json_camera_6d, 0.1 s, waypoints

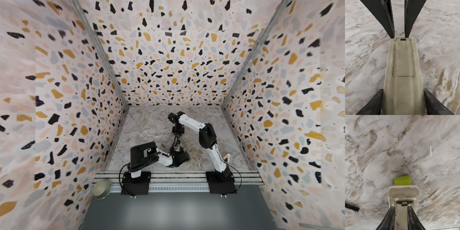R 50 189 899, 1 74 67, 99 7 -10, 17. L 43 275 867, 11 -31 95, 99 11 -7, 48. Camera 877, 0 -66 -75
{"right": {"position": [0.050, 0.189, 0.899], "rotation": [0.124, -0.668, 0.734, 0.992, 0.073, -0.101], "gripper": 0.017}, "left": {"position": [0.043, 0.275, 0.867], "rotation": [0.084, -0.946, -0.314, 0.991, 0.112, -0.075], "gripper": 0.048}}

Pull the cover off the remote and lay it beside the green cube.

{"right": {"position": [0.052, 0.180, 0.909], "rotation": [0.129, -0.716, 0.686, 0.992, 0.090, -0.092], "gripper": 0.018}, "left": {"position": [0.043, 0.275, 0.867], "rotation": [0.082, -0.949, -0.304, 0.992, 0.108, -0.070], "gripper": 0.003}}
